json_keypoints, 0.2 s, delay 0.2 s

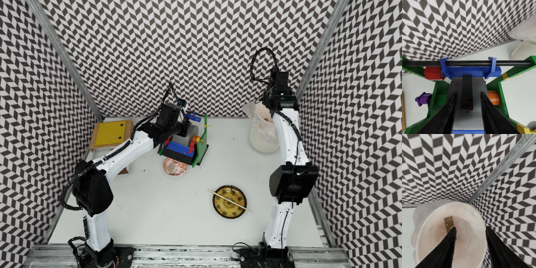R 556 -392 337, 75 -43 -50, -21 -88 43, 50. L 492 23 230, 74 -30 -60, -37 -93 0, 41. Camera -103 -68 887, 63 2 -78, 1 -100 -1
{"right": {"points": [465.9, -340.5, 397.6, 563.2, -361.5, 321.9, 548.1, -423.1, 352.3]}, "left": {"points": [402.7, 58.4, 302.2, 480.4, -5.7, 230.1, 503.3, 51.1, 230.3]}}

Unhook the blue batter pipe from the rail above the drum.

{"right": {"points": [465.9, -340.5, 397.6, 563.3, -361.0, 321.7, 548.0, -423.5, 352.5]}, "left": {"points": [415.4, 54.2, 300.8, 494.7, -11.1, 231.9, 517.7, 44.5, 231.8]}}
